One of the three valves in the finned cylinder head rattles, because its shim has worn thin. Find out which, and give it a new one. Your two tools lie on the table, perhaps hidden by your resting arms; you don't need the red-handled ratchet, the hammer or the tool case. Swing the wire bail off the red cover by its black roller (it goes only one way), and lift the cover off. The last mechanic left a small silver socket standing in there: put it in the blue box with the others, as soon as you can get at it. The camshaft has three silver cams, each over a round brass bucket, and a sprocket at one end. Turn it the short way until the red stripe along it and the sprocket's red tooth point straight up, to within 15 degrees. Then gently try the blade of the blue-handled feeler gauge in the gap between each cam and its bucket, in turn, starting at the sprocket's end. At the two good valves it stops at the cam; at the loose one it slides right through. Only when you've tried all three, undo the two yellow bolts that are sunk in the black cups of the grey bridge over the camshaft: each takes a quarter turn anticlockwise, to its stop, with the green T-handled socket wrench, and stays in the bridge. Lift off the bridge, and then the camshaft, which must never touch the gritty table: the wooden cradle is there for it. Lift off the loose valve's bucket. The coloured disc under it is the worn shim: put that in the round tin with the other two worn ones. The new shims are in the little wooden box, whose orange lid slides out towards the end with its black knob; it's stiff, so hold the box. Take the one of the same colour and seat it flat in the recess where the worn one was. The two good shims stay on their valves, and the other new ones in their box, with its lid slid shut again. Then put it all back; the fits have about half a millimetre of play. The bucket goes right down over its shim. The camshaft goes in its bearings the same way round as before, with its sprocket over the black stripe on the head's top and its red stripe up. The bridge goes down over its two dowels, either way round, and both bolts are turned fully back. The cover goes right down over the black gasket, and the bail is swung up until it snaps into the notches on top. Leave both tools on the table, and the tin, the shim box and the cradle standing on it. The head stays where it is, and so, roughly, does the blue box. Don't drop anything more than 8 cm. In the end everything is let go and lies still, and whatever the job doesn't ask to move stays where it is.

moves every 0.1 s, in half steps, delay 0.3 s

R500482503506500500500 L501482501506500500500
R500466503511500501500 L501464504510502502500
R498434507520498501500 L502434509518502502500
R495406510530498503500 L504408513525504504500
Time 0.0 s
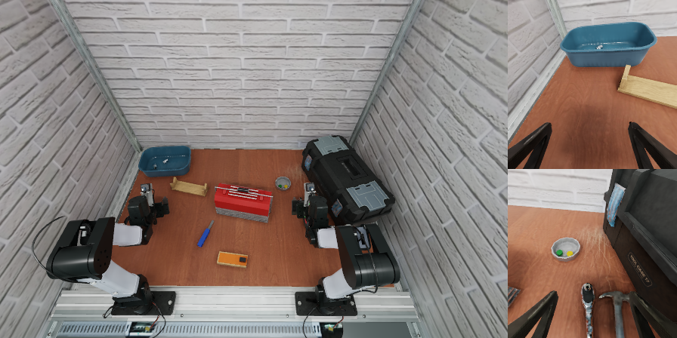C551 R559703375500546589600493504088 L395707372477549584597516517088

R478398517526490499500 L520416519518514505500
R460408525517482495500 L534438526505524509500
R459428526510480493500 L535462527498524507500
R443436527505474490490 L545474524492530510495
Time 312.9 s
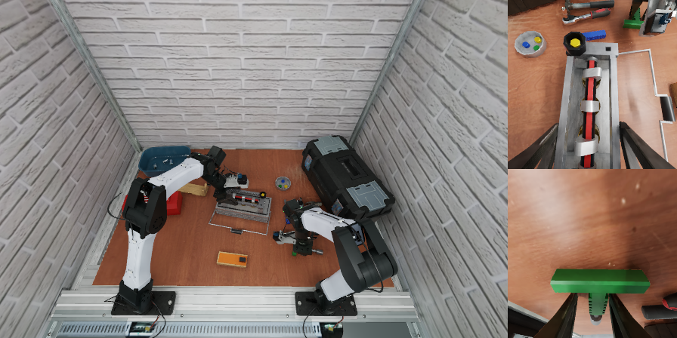C551 R553722325519598495524500597040 L487700372560579489480502402064

R495496510
R495496510
R495496507
R497498503
hold
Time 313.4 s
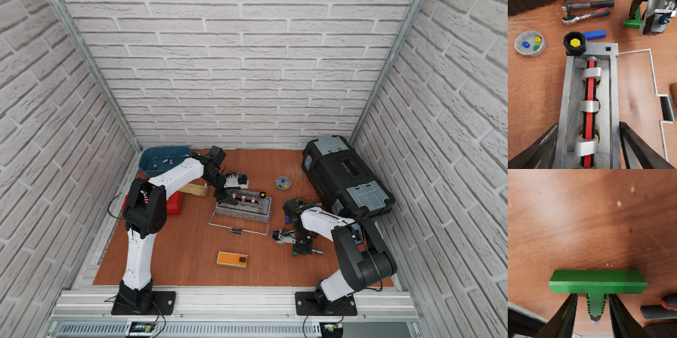C551 R553722325519598496525500597040 L487700372560579489480502402064

hold
hold
R499500499499500499461
R499500499499500499461
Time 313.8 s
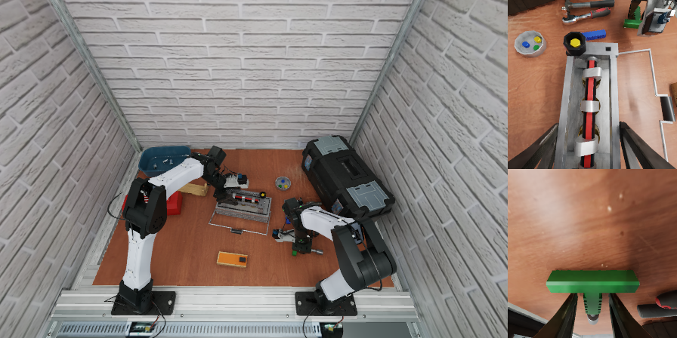C551 R553721326519598496525499597040 L487700372560579489480502402064

R500500500500500500482
R501500499499500501482
R501500499499500501482
hold
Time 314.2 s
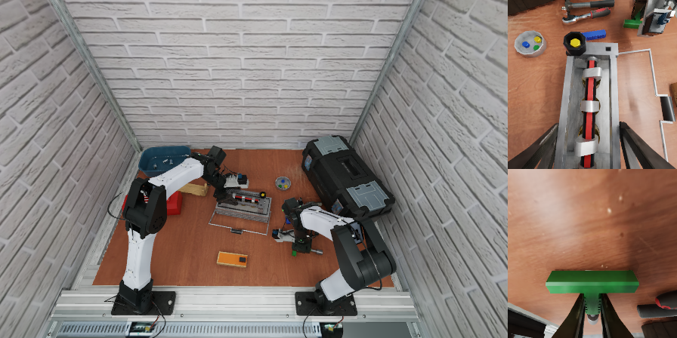C551 R553722326519598496526499597019 L487700372560579489480502402064

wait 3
L500500497499500501521
L500500497499500501521
L499502499500500500519
L506498516510502496500
L509498516510502496500
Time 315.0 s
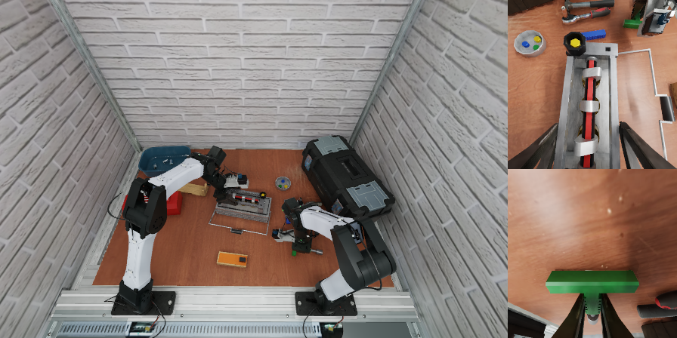C551 R552721326519598496525499597019 L487700371559580488480499402074

L509498516510502496500
R497490506507500502490 L508482517513502494500
R494480514512500505490 L509466516517502492500
R487458528526502511490 L505440512520504490500
R482438540539502513490 L500414506525504489500
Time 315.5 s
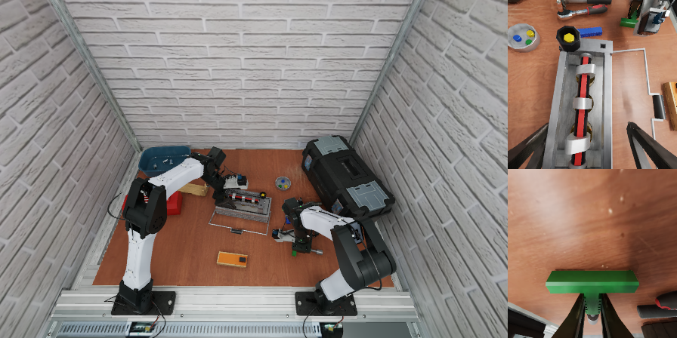C551 R552721326519598496525499597019 L486700370558580487481497402084

R476424551547502519490 L477386516529500487500
R472420555548504521490 L452368524533496486500
R469428552544504522490 L429390526526492490493
R467432554541506522490 L414416527519490494493
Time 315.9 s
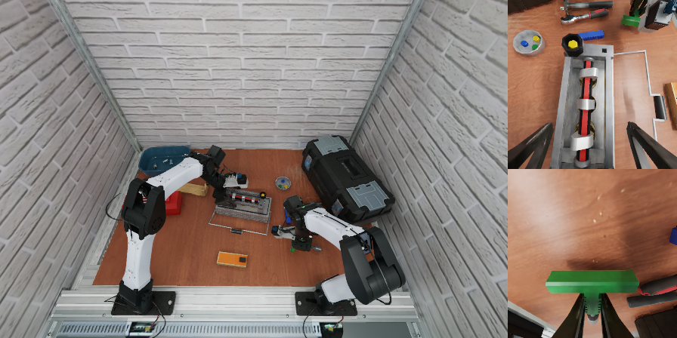C551 R550716329512599507526490596019 L486696371560579490480502402084

R466434552541506522490 L413438519512492495500
R474448545533504516490 L444456507509498498500
R469444547533504519490 L446454503509500495494
R466438549536504522490 L439448501509500495494
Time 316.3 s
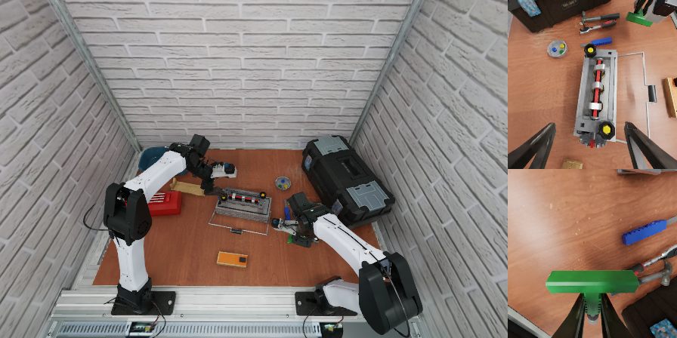C551 R547705334501597525529476593019 L473683376562578502488512401078

R459426553540504526490 L426442502510498493500
R465434551536504522490 L440442503512498492500
R456426556537504526490 L456446493509500492500
R447420558539504532490 L468450486509504492500
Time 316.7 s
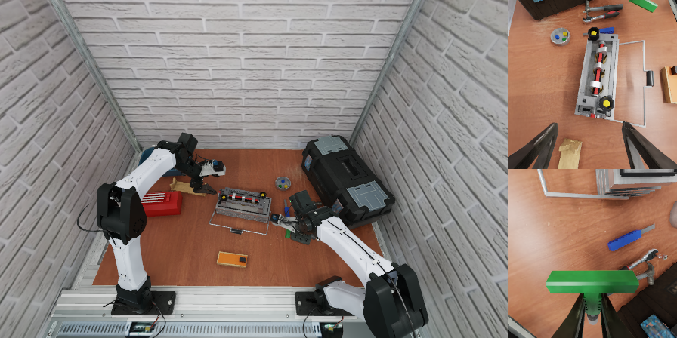C551 R544700337494594534532469590019 L462682377561579503491510401072

R449420557539502532490 L477452483508506490500
R442408561542502535490 L471452489509502492495
R436402563540502539490 L465450491509500492495
R437404559539502537490 L471452494509500492500
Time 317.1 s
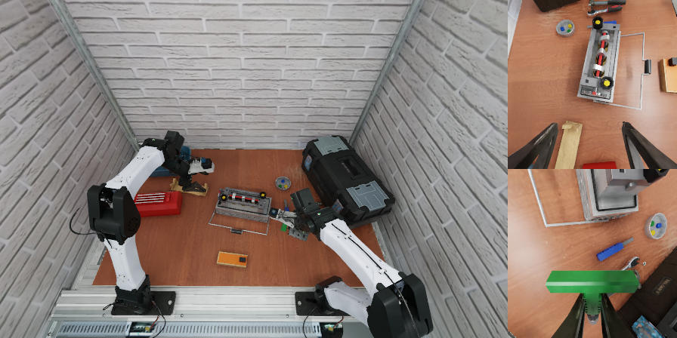C551 R539693341484589543535464586019 L455680376560580503493510401072

R433400560539500540490 L472454493509500492500
R427394560539498543490 L472454493509500492500
R429394559537498544490 L475456493509500492500
R425390557536496546490 L475456493508500490500
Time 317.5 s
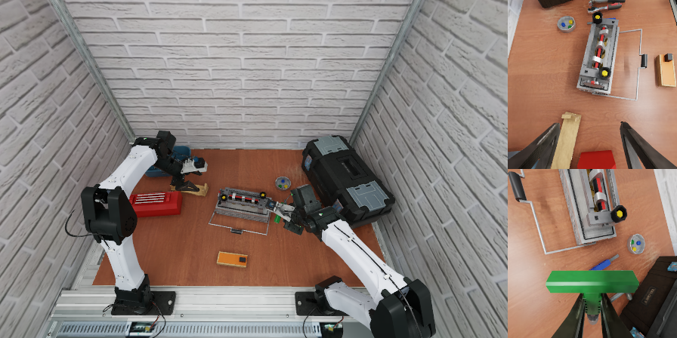C551 R533687345474582550539461583019 L449679376560580504495509400068

R421390555534494547490 L476458492508500490500
R424392553533494546490 L479460492508500490500
R418392552532492547490 L478462493509498492494
R415388549530490548490 L476462495509498492494
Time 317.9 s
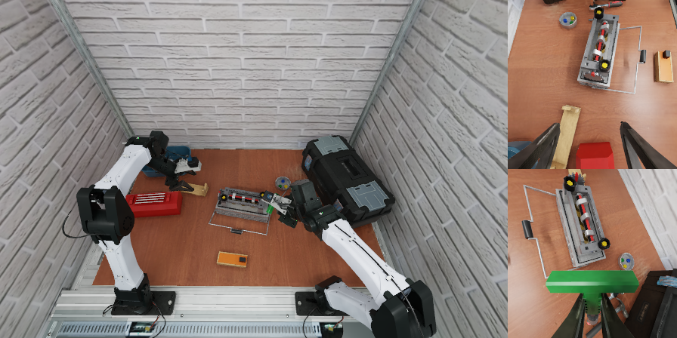C551 R523677351459571557544461581019 L443678376560580505498507400068

R421394547527490545490 L480462496509498492500
R414402548525488545490 L486468494506500492500
R407410549520486546490 L495472494506500492500
R411418545518488543490 L499474496506502492500
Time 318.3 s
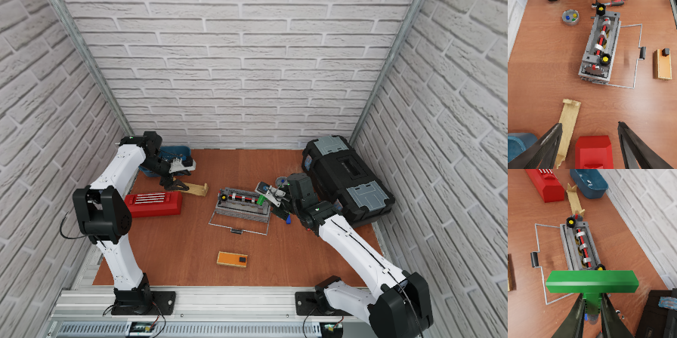C551 R514669355445560558547465581019 L438678376560579506500507400062

R407420543516486545490 L500478497505502493500
R403418542516482548490 L497482497503500492500
R404418540517482546490 L499484499503500492500
R402422537514480549490 L497488500500500492500
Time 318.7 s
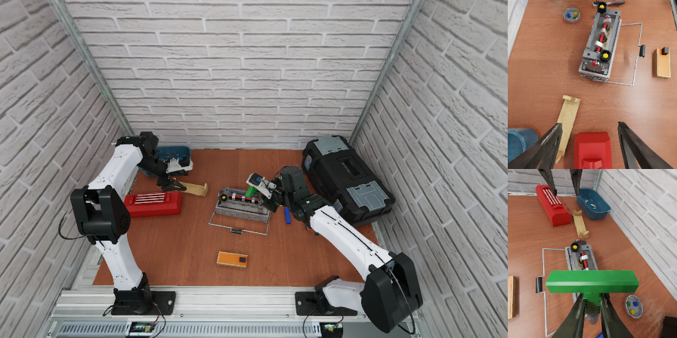C551 R504667359434553553546472584019 L437678375561579506501506400062

R396422531513476550490 L497492500500500492500
R411420526515480546490 L500494500500500492500
R414422518515478543490 L501498501499502493500
R417422513515476543490 L504502502498502491500
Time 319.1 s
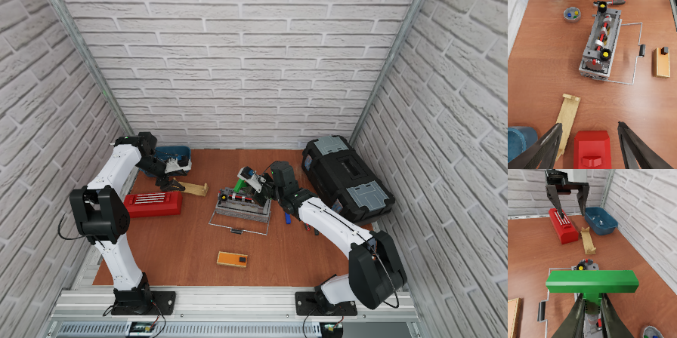C551 R492666364423544545542482589019 L436678375561579506502506400062

R417430513513476542490 L504504502496502493500
R426444510512478537490 L504502502498502491500
R446458508510486529490 L504498502499502493500
R460462509510492520490 L504496502500500492500
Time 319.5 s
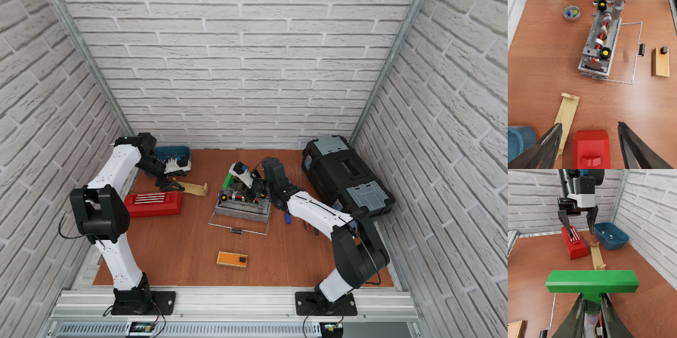C551 R479665366412532534533491594019 L435680375561579504502504400062

R471462510512496516490 L504496502500500492500
R475462511513498515490 L504496502499500493500
R478466512512500513490 L504498502499500493500
R481470512512500513490 L504498502499500493500
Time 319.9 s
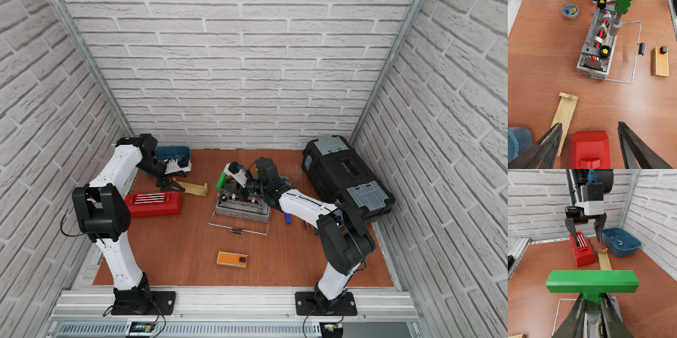C551 R474668367408529527528497596019 L435680375561579503502503400062

R482466510514500512490 L504496502499500493500
R482466510514500512490 L504496502500500492500
R482468510512500511490 L504494502500500492500
R482472513512500511490 L504494502500500494500
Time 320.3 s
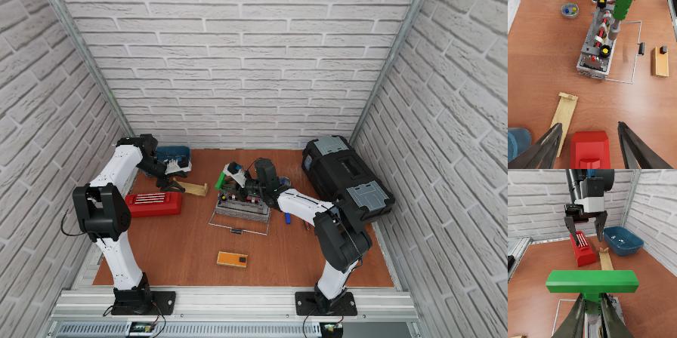C551 R474670367408529526527499596019 L435681375561579503502502400062

R482468510512500511490 L504496502
R484462512514500512490 L503498500
R485456511515502514490
R485456511515502514490
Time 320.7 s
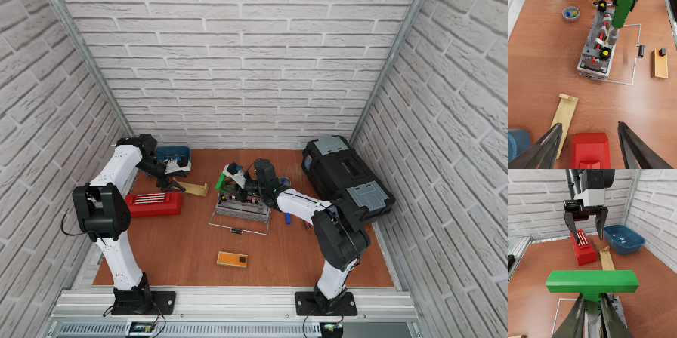C551 R473672367408530526527500596019 L435681376563578503502502400062

R485456511516502512490
R485458511515502511490
R487460509515502511490
R490466509512502511490
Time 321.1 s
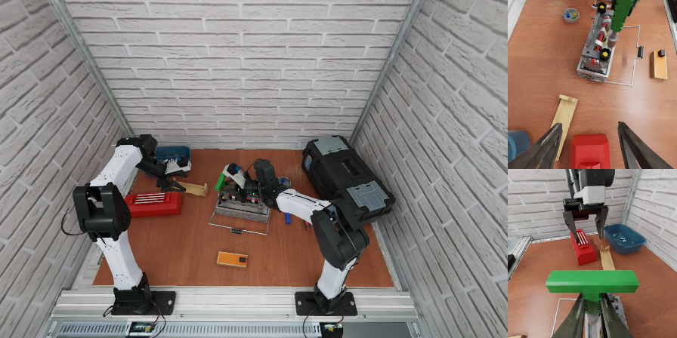C551 R473671367408530526527500596019 L436681376564577503502502400062

R495476510510502508490
R497484508506502503490
R500494506
hold
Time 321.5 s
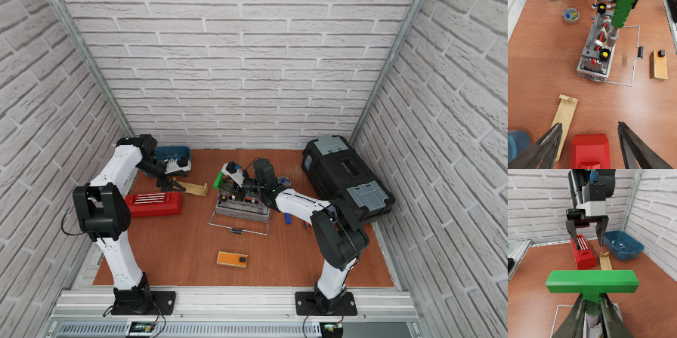C551 R471667368407525527526496596019 L436680376564577503502502400062

R500504500
R501506499
R501506499
R501506499
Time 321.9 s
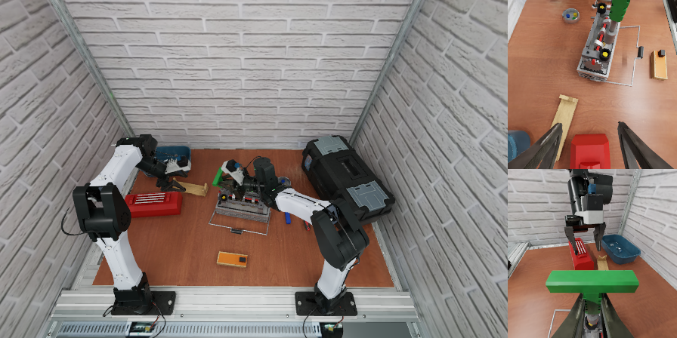C551 R471666369407523528527495596019 L436680376564577503502502400062

R501506499
R501506499
R500506497
R501506499
R501504499
R501504499
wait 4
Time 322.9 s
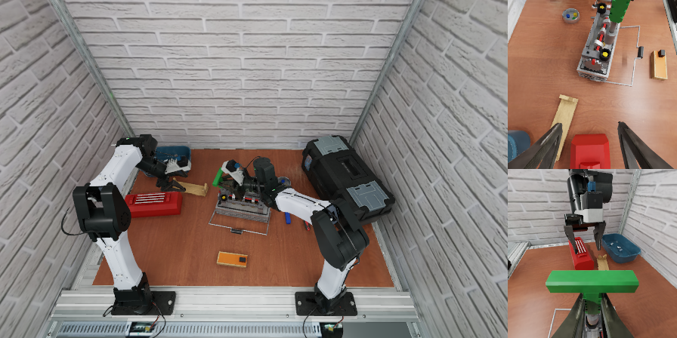C551 R471666369407524528527495596019 L436680376564577503502502400062

R500508500
R499514501499500499490
R499520501496500498490
R497526503
R499520501
R499518501499500499490
R497516500499498499490
R497514500
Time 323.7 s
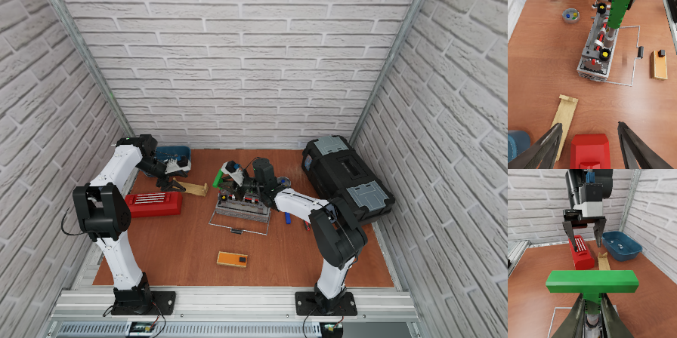C551 R471669369407526527527497596019 L436680376564577503502502400062

R497518500497498500490
R497518500496498498490
R497514500
R499508499
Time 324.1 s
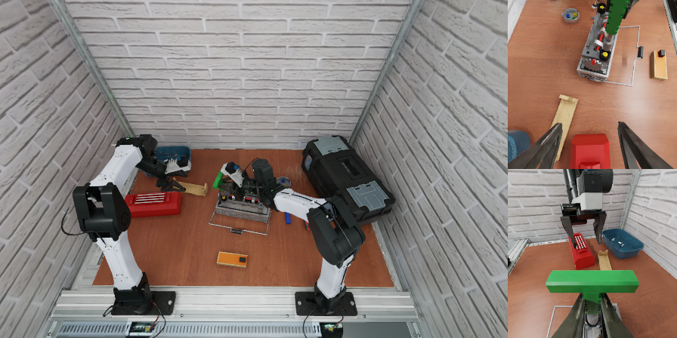C551 R471671369407527527527498596019 L436680376564577503502502400062

hold
hold
hold
R499504499
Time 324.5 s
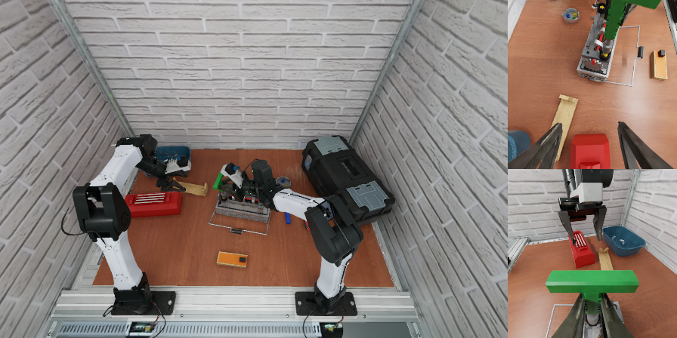C551 R471673369408528526527499596019 L436680376564577503502502400062

R499508499
R499512499497498500490
R499514499
R499512499
R499512499497498500490
R499514499
